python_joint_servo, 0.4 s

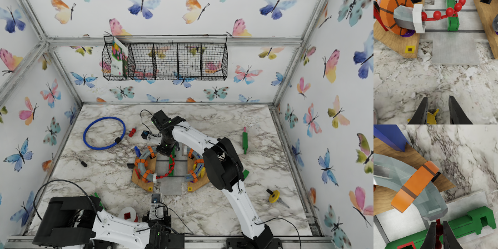R joints 40 135 115 -54 -5 -31, 388 47 62, 16 26 -95, 94 -33 7, 12. L joints -91 102 46 -35 -51 -92, 128 45 39, 78 0 -62, 0 -100 1, 28. Camera -122 -60 883, 63 0 -78, 0 -100 0
right.servo_j([0.703, 2.359, 2.008, -0.938, -0.088, -0.533])
right.gripper.move(0.012)
left.servo_j([-1.594, 1.779, 0.801, -0.604, -0.889, -1.605])
left.gripper.move(0.028)

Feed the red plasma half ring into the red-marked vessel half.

right.servo_j([0.701, 2.355, 2.018, -0.934, -0.106, -0.530])
right.gripper.move(0.000)
left.gripper.move(0.029)
